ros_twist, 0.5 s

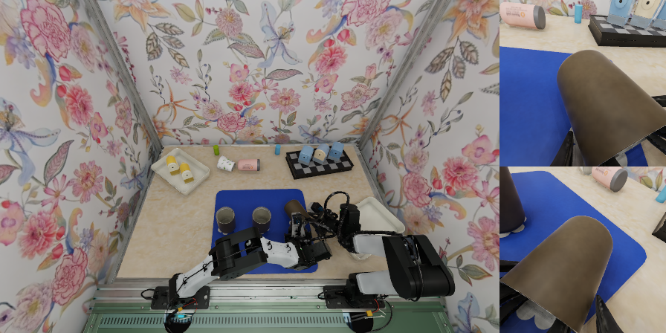R 288 -188 45, 60 64 -48, 78 -61 14, 20. L 260 -127 35, 93 -1 -36, 3 -99 12, 20. Camera -130 53 883, 64 1 -77, 0 -100 -1

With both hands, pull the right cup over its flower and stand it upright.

right_twist: {linear: {x: -0.045, y: -0.009, z: 0.022}, angular: {x: -0.03, y: -0.02, z: -0.10}}
right_gripper: {position: 0.014}
left_twist: {linear: {x: -0.047, y: -0.013, z: 0.012}, angular: {x: -0.01, y: 0.06, z: -0.14}}
left_gripper: {position: 0.015}
